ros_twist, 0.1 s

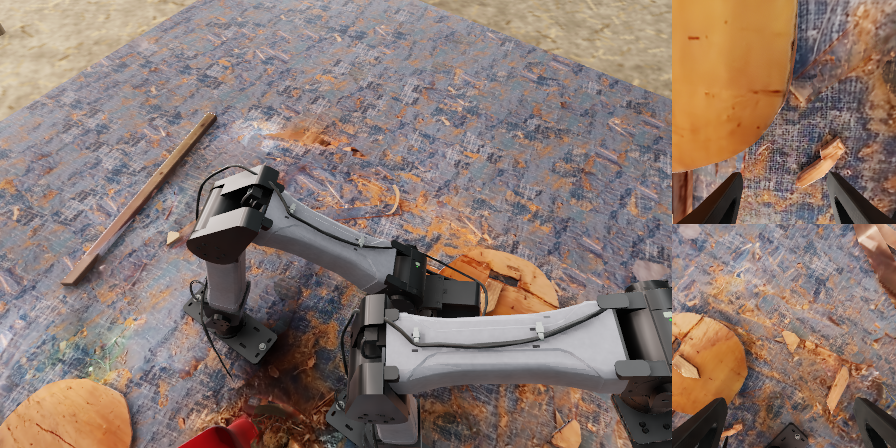R 162 -407 292, 32 -30 -90, -72 -70 -2, 92. L 170 -156 72, 18 -21 -96, -95 -27 -12, 64. Camera -156 -194 844, 46 33 -82, 58 -81 0

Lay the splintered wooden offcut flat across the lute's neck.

right_twist: {linear: {x: 0.000, y: 0.000, z: 0.000}, angular: {x: 0.00, y: 0.00, z: 0.00}}
right_gripper: {position: 0.092}
left_twist: {linear: {x: -0.032, y: 0.016, z: -0.012}, angular: {x: 0.16, y: 0.11, z: -0.70}}
left_gripper: {position: 0.064}
